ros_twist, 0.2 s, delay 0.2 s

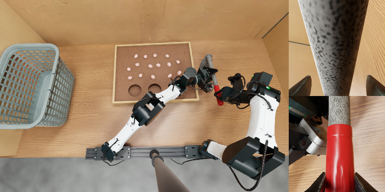R 274 -316 174, 37 34 -86, -16 -89 -42, 26. L 408 -329 139, 24 -97 -6, -24 0 -97, 56. Camera 33 38 893, 33 3 -94, -2 -100 -4

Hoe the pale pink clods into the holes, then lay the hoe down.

right_twist: {linear: {x: 0.000, y: 0.000, z: 0.000}, angular: {x: 0.00, y: 0.00, z: 0.00}}
right_gripper: {position: 0.000}
left_twist: {linear: {x: 0.002, y: 0.001, z: -0.001}, angular: {x: 0.00, y: 0.00, z: 0.00}}
left_gripper: {position: 0.056}
